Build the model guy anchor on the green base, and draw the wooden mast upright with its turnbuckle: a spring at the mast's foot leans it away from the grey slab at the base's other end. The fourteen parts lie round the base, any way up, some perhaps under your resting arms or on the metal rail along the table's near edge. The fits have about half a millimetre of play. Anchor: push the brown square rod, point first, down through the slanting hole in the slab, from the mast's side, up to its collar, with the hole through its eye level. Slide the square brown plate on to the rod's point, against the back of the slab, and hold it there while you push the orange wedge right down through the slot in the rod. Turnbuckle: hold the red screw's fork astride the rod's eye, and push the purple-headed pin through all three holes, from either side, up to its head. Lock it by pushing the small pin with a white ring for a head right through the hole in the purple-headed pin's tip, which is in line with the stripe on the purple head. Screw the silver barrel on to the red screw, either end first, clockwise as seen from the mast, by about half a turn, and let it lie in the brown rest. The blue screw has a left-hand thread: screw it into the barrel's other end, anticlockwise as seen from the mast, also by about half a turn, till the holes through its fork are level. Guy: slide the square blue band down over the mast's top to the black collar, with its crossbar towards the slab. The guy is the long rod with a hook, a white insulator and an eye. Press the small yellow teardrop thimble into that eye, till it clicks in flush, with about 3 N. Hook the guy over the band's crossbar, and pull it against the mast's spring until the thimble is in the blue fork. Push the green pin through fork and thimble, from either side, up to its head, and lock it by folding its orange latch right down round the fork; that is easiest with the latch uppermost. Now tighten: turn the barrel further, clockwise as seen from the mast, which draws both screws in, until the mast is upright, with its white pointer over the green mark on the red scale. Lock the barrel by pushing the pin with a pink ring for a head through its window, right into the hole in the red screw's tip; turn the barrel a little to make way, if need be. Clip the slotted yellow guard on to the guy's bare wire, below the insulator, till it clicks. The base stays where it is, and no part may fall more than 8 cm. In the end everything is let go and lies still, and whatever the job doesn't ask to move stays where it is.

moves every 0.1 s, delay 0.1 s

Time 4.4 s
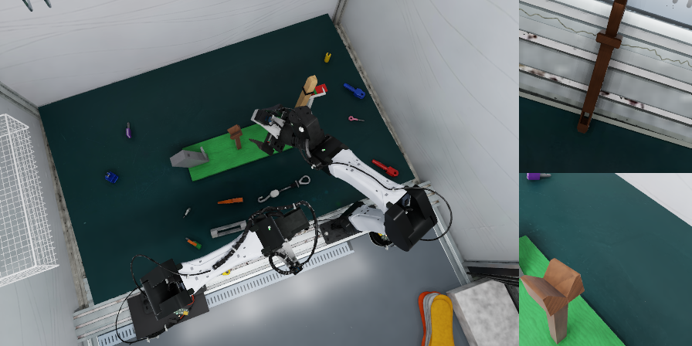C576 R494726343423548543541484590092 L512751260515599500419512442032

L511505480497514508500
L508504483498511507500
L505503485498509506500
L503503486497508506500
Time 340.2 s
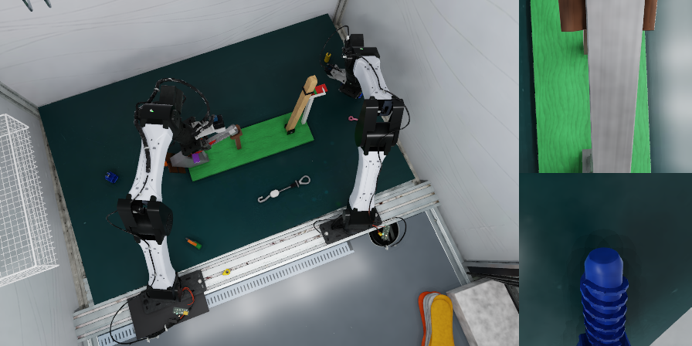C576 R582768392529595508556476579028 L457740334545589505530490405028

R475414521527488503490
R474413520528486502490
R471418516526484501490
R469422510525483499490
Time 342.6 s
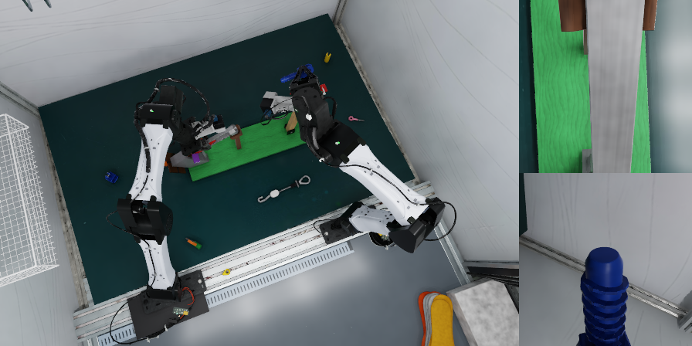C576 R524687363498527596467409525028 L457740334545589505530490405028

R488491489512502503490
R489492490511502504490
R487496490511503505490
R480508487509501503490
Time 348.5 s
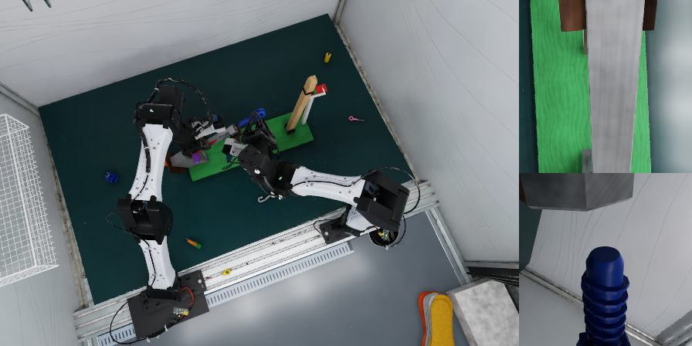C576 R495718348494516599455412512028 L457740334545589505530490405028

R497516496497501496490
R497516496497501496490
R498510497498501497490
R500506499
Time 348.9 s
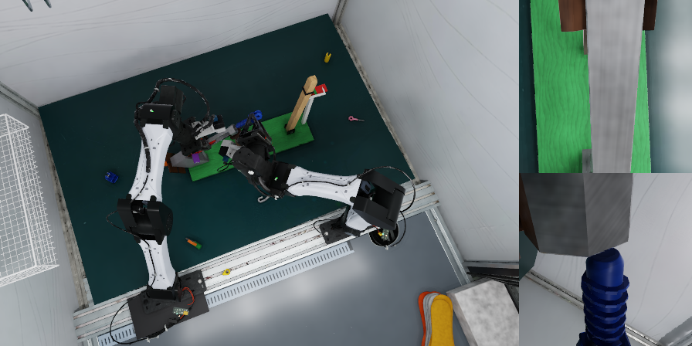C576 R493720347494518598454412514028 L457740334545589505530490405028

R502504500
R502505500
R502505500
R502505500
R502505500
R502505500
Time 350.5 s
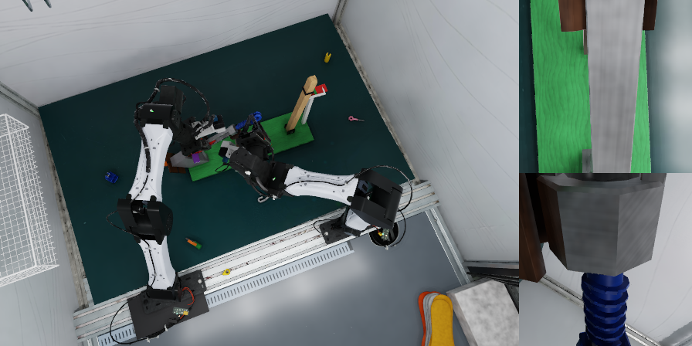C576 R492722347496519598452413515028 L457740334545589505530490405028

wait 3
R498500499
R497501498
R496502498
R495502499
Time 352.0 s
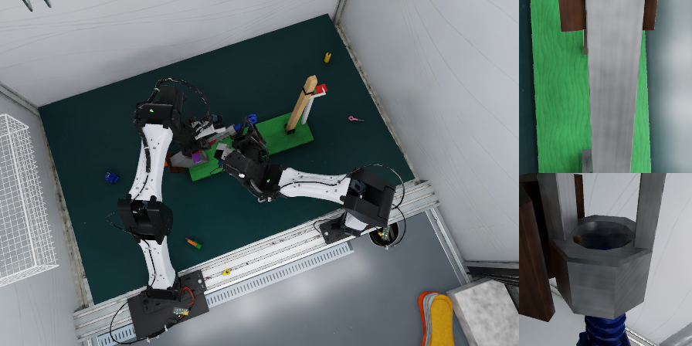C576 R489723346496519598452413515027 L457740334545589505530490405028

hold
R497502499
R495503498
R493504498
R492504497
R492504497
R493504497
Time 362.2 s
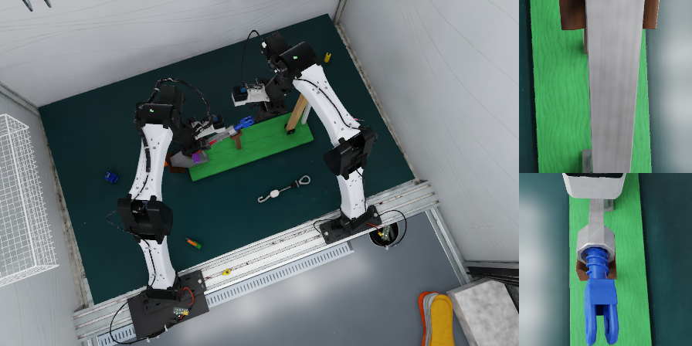C576 R492720348447581476471509595037 L457740334545589504530489405028

R505497496
R504497497
R503496497
R503496497
R503496497
R503496497
R500496497501500499516
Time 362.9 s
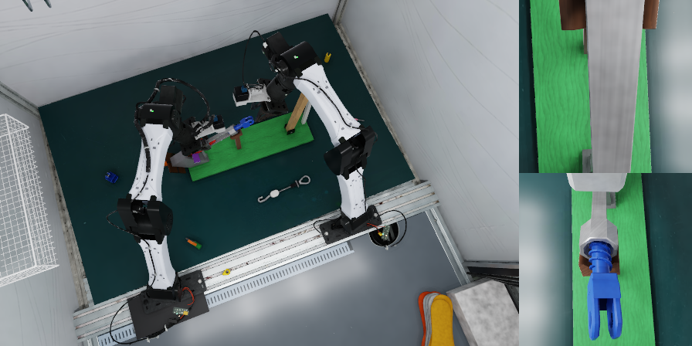C576 R493720348448582475471510595037 L457740334545589504530489405028

R497496497501500499516
R495496496501500499508
R493496497
R494497497
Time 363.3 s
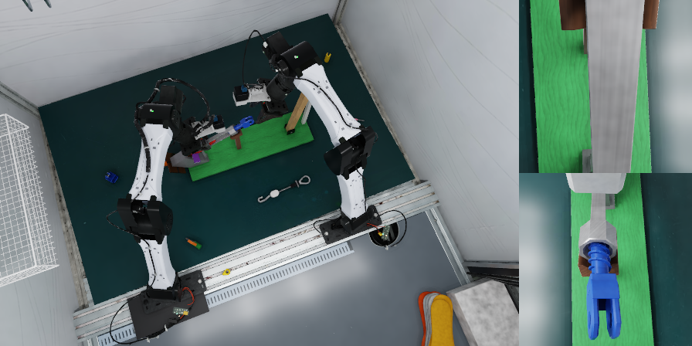C576 R493720348447582476471509595053 L457740334545589504530489405028

R493501497
R493506497
R493509497
R494510498
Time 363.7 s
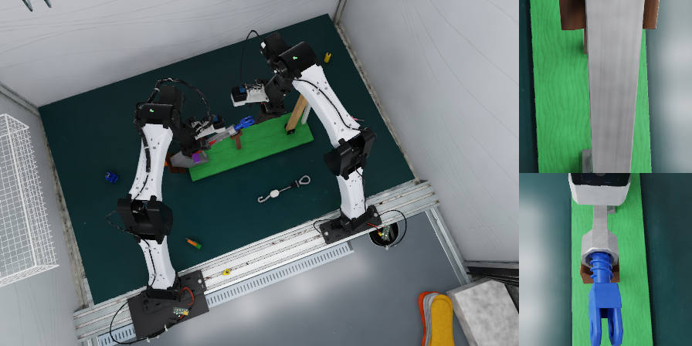C576 R491719347447581476470509595053 L457740334545589504530489405028

R493508499
R492505500
R492505499503501500500
R493503499503501500500
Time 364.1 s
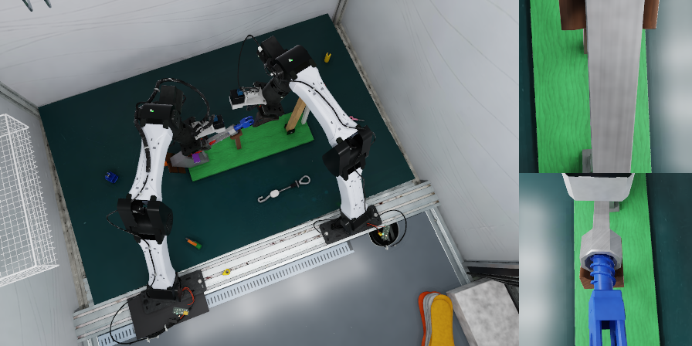C576 R490723346448582474471512595053 L457740334545589504530489405028

R493501499504501500500
R493498500504501501500
R492499498504501501500
R493499498504501501500
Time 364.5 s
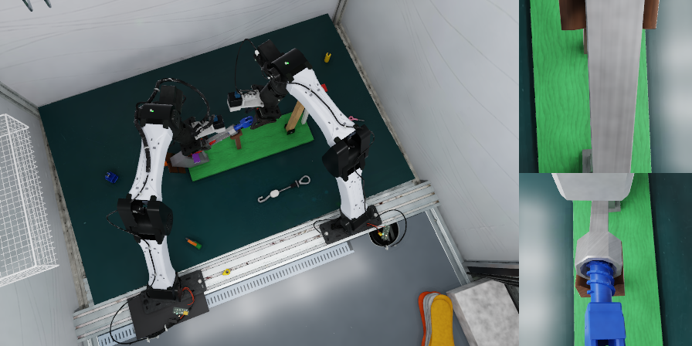C576 R489726346449582473471513595053 L457740334545589504530489405028

R495496499504501501500
R496493500505501501500
R497492501505501501500
R498492500504501501500
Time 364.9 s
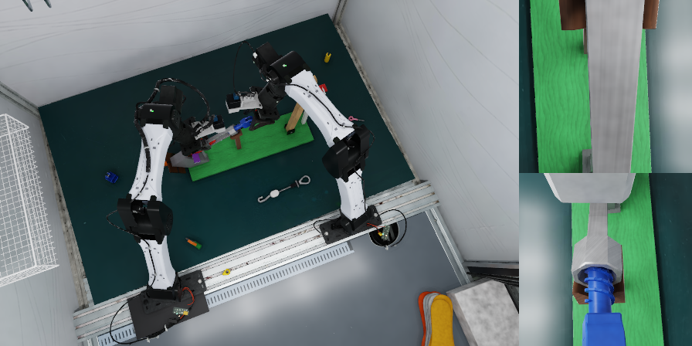C576 R488727345449582473471513595053 L457740334545589504530489405028

R498493499504501500500
R498493499503501500500
R498493499503501500500
R498493499503500500500
R498493499504500500500
R498493499504500500500
R498493499503500500500
R498493499503500500500
R498493499503500500500
R498493499503500500500
R498493499503500500500
R499494499503500500500
R500494499
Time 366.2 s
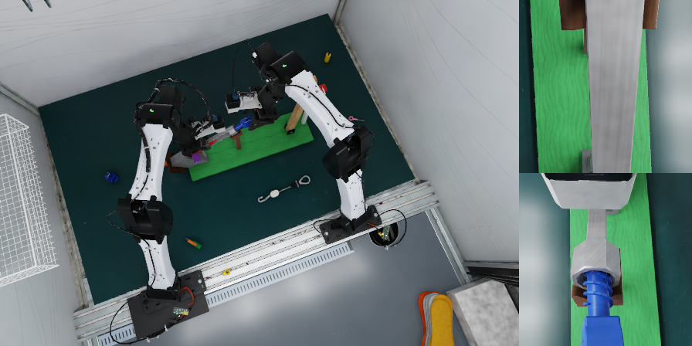C576 R487727345448582474471511595053 L457740334545589504530489405028

R500495500
R500496501
R500497501
R500497500
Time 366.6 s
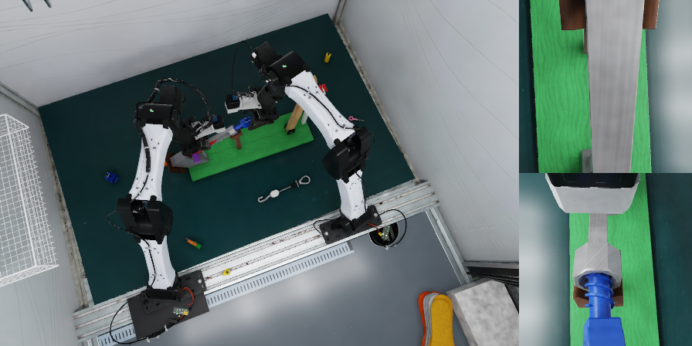C576 R487726345448582475471510595053 L457740334545589504530489405028

R501498500
R501498500
R501497500
R500498500
R500498500501501500460
R500498500501501500460
R500498500501501500466
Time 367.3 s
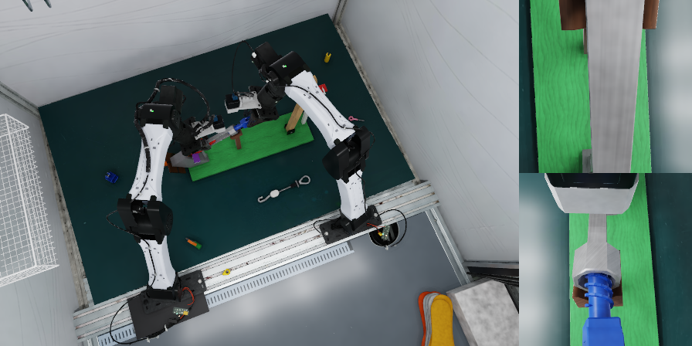C576 R487726345449582475471511595026 L457740334545589504531489405028

R500498502502501501483
R500498502502501501484
R500498502501501501484
R500499502
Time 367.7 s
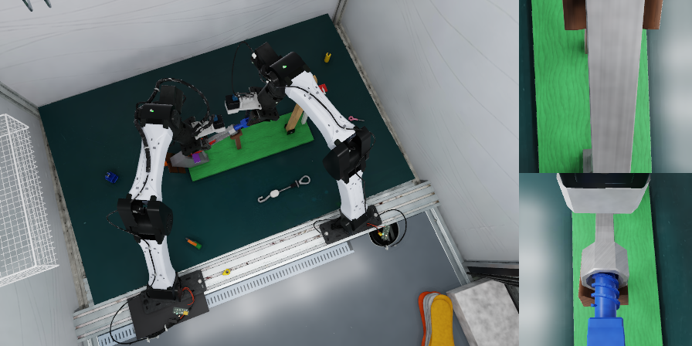C576 R487726345449582475471511595017 L457740334544589505531489406028

R500499502
R500499502
R500499502
R500499502
R500499502
R499499501
R499499501
R499499501
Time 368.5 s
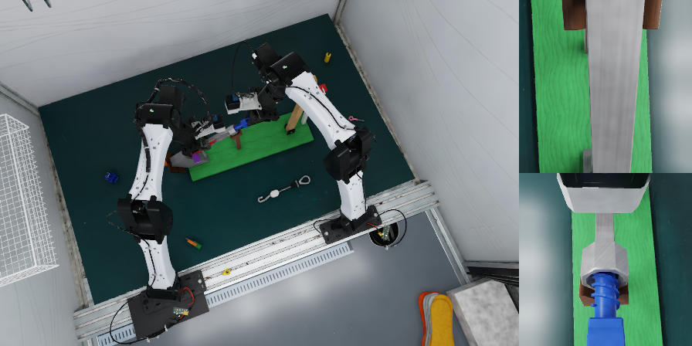C576 R488726344449582475471511595017 L457740334544589505531490405028

R499499502
R499499502
R499499502
R499499501
R499499501
R499499501
R499499502
R499499502
R499499501
R499499501
R499499501
R499499502
R499499501
R499499501
R499499501
R499499501
R498499502508497503490
R498499502515493505490
R498499503521491507490
R497499505524488507490
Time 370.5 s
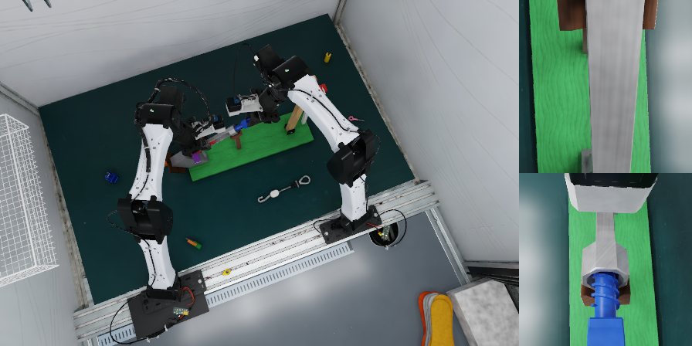C576 R488726344447582479470505595017 L457740333545589504530489405028

R496499506526487508490 L500500502
R495499507527487508490 L499500502
R495499507529485508490 L499500502
R494499508532483508490
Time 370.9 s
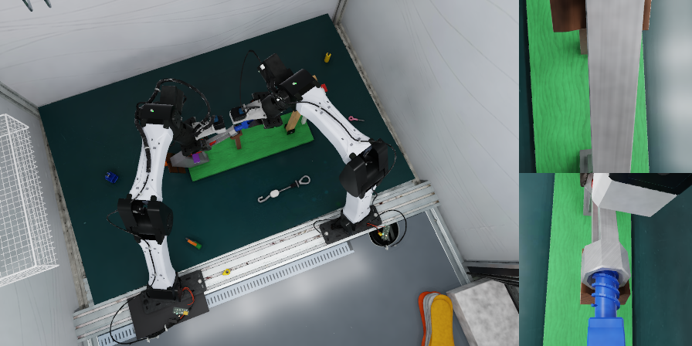C576 R488726344442581491466486593017 L457740333544590504530489405028

R493498508534480507490
R492498508537478507490
R492497507539476506490 L500500498497499498490
R491497508541475506490 L500500498498499498490
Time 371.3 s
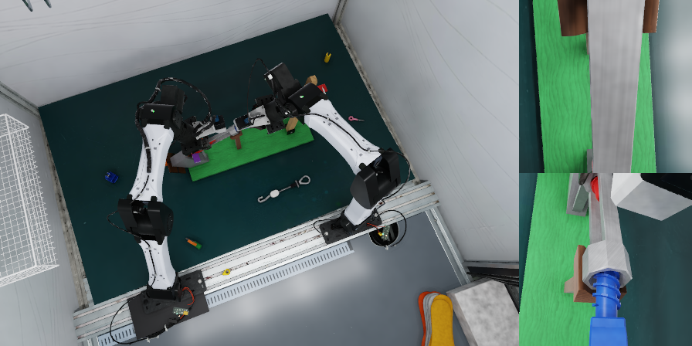C576 R489726344436577502464467587018 L457740334543590506529492405028

R491496508543475506490 L500500498498499498490
R491496508544474505490 L500501498498499498490
R491496509545474505490
R491496509545475505490
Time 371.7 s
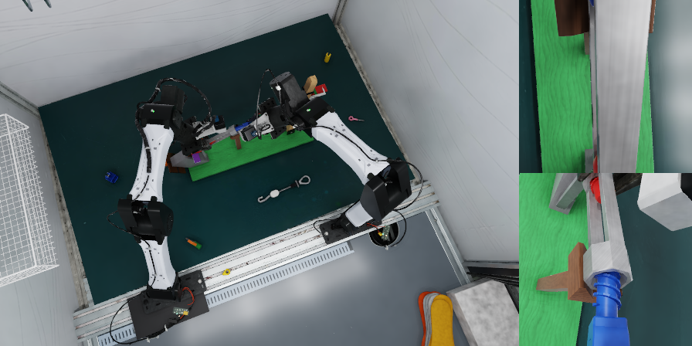C576 R489726344429570512459446573020 L457740334543590505529491405029

R491496508545476505490
R491496507543478505490
R492497506541479504490
R492498505537482505490 L500502499498499500472
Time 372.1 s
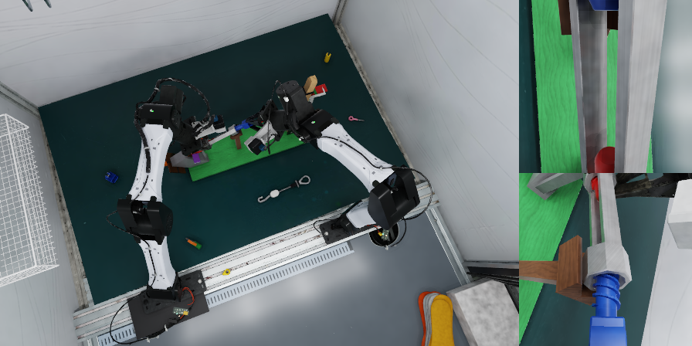C576 R488726344422559521453422543018 L457740334545589505530490405028

R493499506532485506490 L500502501500500501472
R494499506530486506490 L500502502500500501472
R495500505521490504490 L500502502
R494500504514493503490 L500502502
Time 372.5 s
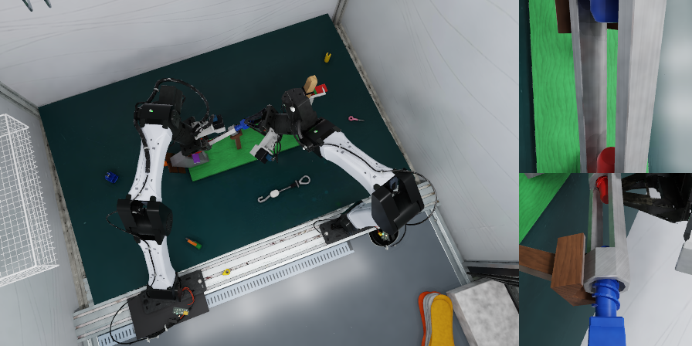C576 R487725344415547524454412511017 L457739333546589504530489405028

R495501503508496501490 L500502502
R496502503505497501490 L500502502
R496502503503498500537 L500503501
R497502504503499500537 L500503501
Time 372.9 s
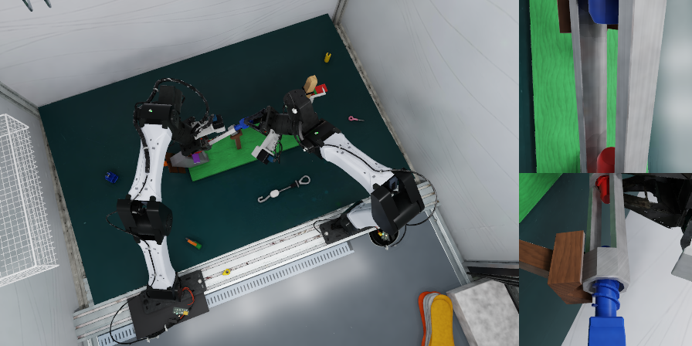C576 R486725344414544525455411503021 L457739333546589504531489406028

R497503503502499500528 L500502502
R497503503 L500503502
R498504503 L500502501
R498505503 L500502502
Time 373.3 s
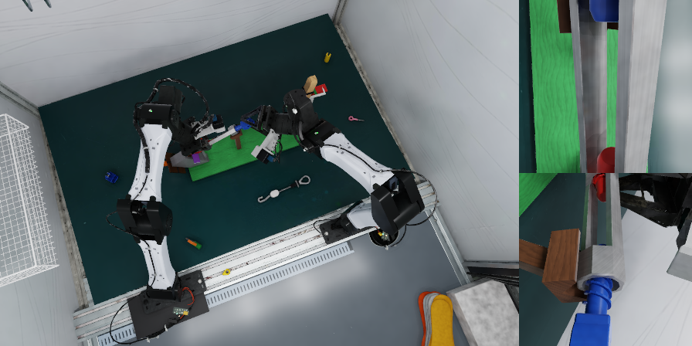C576 R486724345413543525456410501053 L457739333546589504531489406028

R498505503 L500502501
R501503502494502497509 L500502502
R504501502487505495509 L500502502
R506499501481508493500 L500503501
R506498501478510492500 L500503502
R506503499476512491500 L500503502
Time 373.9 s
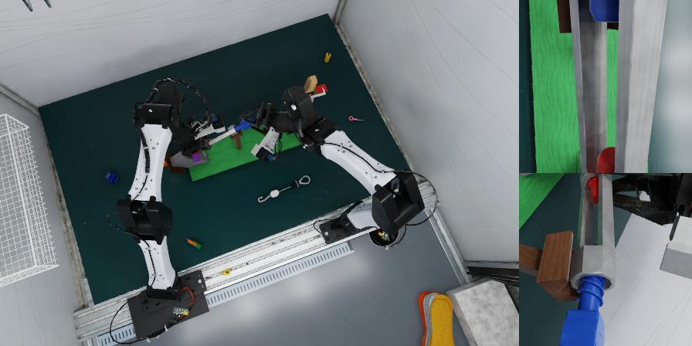C576 R487722344415547523454412511061 L457739333546589504531489406028

R507509498473512489500 L500502502
R507513499472513488500 L500502502
R506515501471513487500 L500502502
R505520501471513487500 L500502502
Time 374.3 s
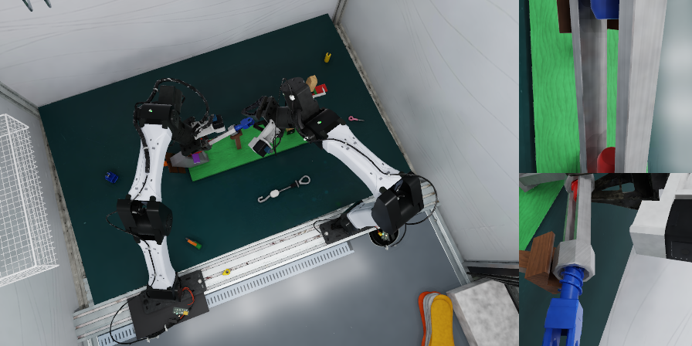C576 R488717344420556521452418533061 L457739333546589504531489406028

R505523500470513486500 L499503502
R505523499470513486500 L500503502
R505521500470513487500 L500503502
R504520499471513487500 L499503502
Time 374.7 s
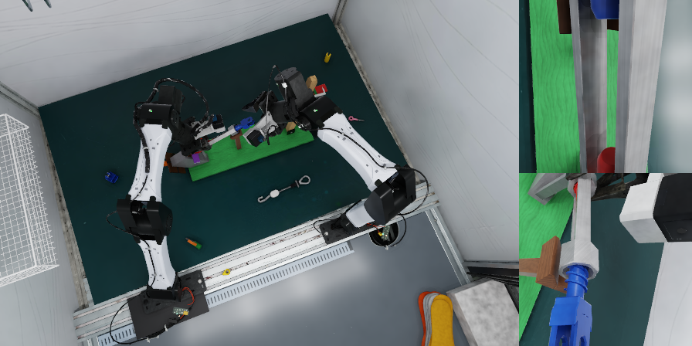C576 R489717345427566515451433556061 L457739333546589504531489406028

R504521499471513487500 L499503502
R504522499470512487500 L500503502
R504523499470512487500 L500503502
R503523497470512487500 L500503502
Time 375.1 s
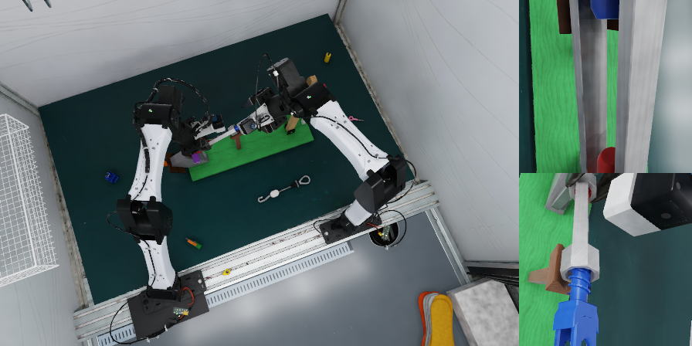C576 R488718346433574507454451574061 L457739333546589504531489405028

R502523494469512487500 L499503502
R502522493471511488500 L499503502
R501523492473510489500 L499503502
R501522491477507491500 L500503502
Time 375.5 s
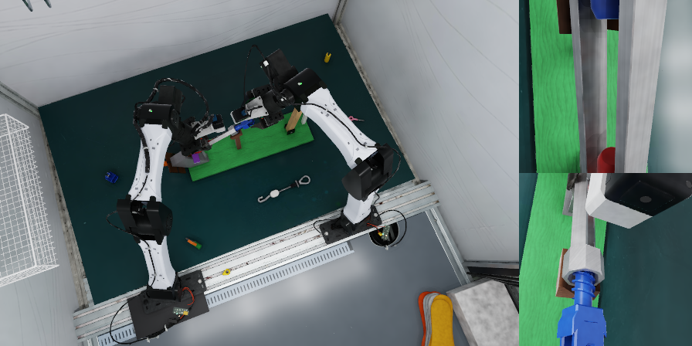C576 R488720346440580497460473587061 L457739333546589504531489405028

R501520492480505493500 L499503502
R500517494485503495500 L499503502
R500515495489502496500 L499503502
R500514497491501496500 L499503502
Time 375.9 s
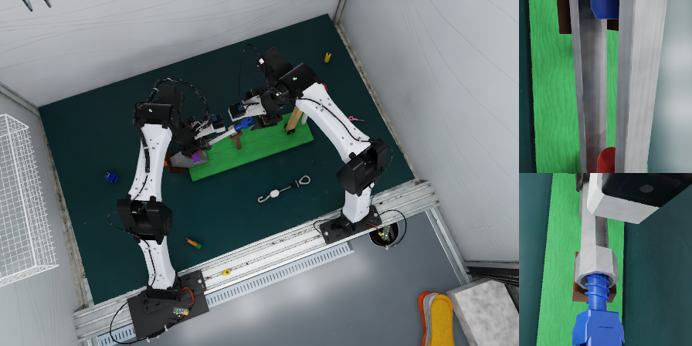C576 R488721345443582490464486592061 L457739333546589504531489406028

R500514498493500497500 L499503502
R499513499493500497500 L499503502
R499514499493500497500 L499503502
R499514499493500497500 L499503502
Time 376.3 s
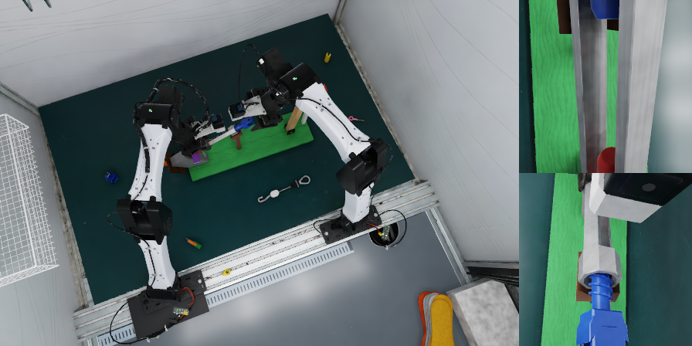C576 R488721344443582490464487592061 L457739333546589504531489405028

R499514499494500497500 L499503502
R499514499494500497500 L499502502
R499514499494500497500 L499502502
R499514499493500497500 L499502502
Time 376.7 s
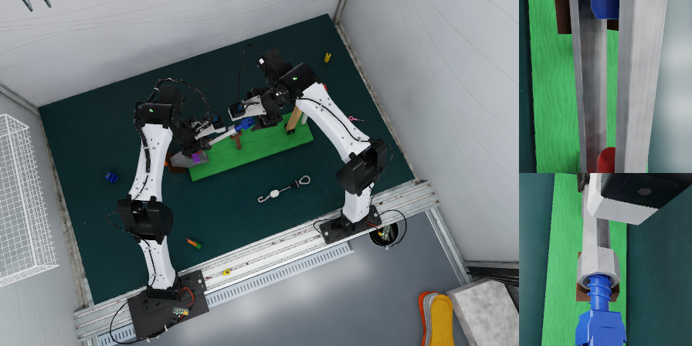C576 R488721344443582490465487593061 L457739333545589504530489405028

R499514499494499497500 L499502501
R499512499494499498500 L500502501
R499509499496499498500 L499502501
R499508499496499499500 L499502501
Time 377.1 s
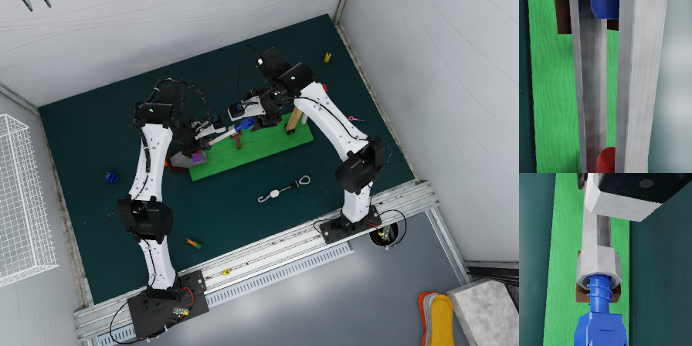C576 R488723344444582488465489593061 L457739333545589504530489405028

R499507500496499499500 L499502501
R499507500496499499500 L500502501
R499508500497500499500 L499502501
R499508500497500498500 L499502501
R500509500496500498500 L499502502
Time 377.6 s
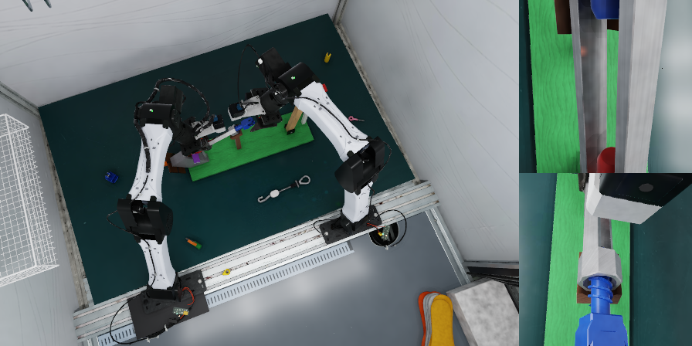C576 R488723344444582488465489593061 L457739333545589504530489405028

R500509499496499498500 L499502501
R500509499496499498500 L500502501
R500509499496499498500 L500502501
R500509500497499498500 L499502502
R500509500497499498500 L500502501
R499509500497499499500 L500502501
R499509500497499499500 L499502501
R500509500497499498500 L499502501
R500509499496499498500 L500502501
R502511500495499498500 L500502501
R504512502495499499500 L499502501
R506514503495499499500 L499502501
R506515503494498499500 L500502501
R505516501494498499500 L500502501
R503516499494498498500 L499502502
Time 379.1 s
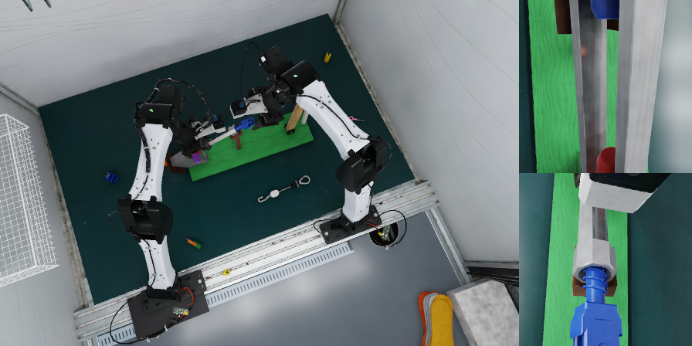C576 R489723346443581488465490593061 L457739333545589504530489405028

R501515498495498498500 L499502501
R501514497495498498500 L499502501
R501514497495498498500 L500502501
R501514498495498498500 L500502501
R501515498495498498500 L499502502
R501515498495498498500 L499502502
R501515498495498497500 L500502501
R502515498495498497500 L500502501
R502515498495498497500 L499502501
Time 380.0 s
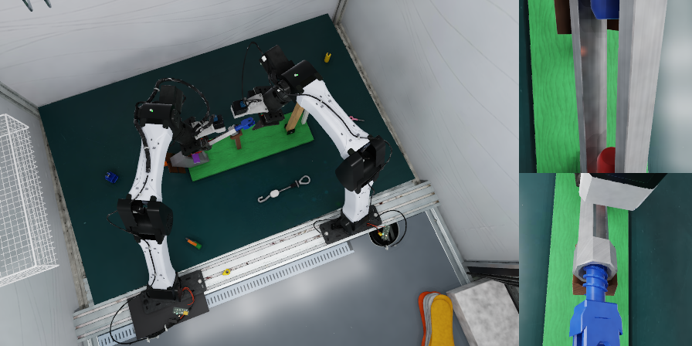C576 R489723346443581487465490593061 L457739333545589504530489405028

R501514498496498498500 L499502501
R501513498496499498500 L499502501
R501513498496499498500 L500502501
R501513498496499498500 L499502501
R501512498496499498500 L499502501
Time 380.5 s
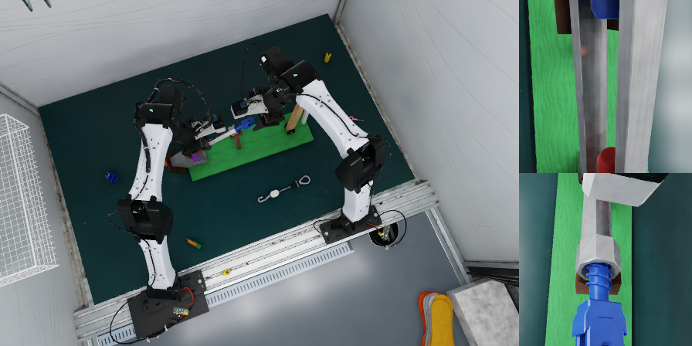C576 R489724345443581486465491593061 L457739333545589504530489405028

R501511498496499498500 L500502501
R501511498496499498500 L499502501
R501511498496499498500 L500502501
R501511498496499498500 L500502501
R501511498496498498500 L499502501
R501510499496499498500 L500502501
R501509499497499499500 L500502501
R501505499 L499502501
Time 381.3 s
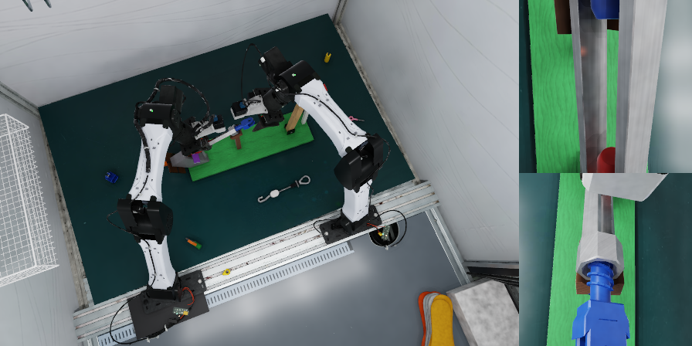C576 R489725345444581485464493593061 L457739333545589504530489405028

R501503499 L499502501
R501503500 L500502501
R501503500499499499460 L500502501
R501503500499499499460 L500502501
